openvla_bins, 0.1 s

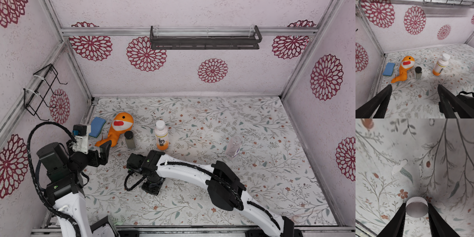R -98 296 874, -6 61 79, 39 -71 58, 39. L -290 84 734, 22 -48 85, 97 17 -15, 85. Camera 878, 0 -64 -77

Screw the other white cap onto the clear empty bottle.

131 122 122 128 126 126 75 129 128 129 128 128 128 239
